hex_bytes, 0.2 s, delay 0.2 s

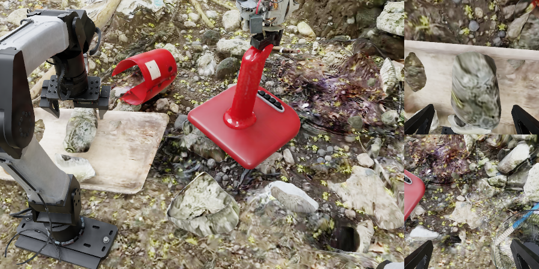R 419 486 440, 12 88 46, 96 1 -27, 95. L -275 683 594, -12 99 3, 99 12 5, 94. Camera 779, 0 79 62, 100 0 0

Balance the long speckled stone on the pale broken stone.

8008008008008008000008028018368017F9802016
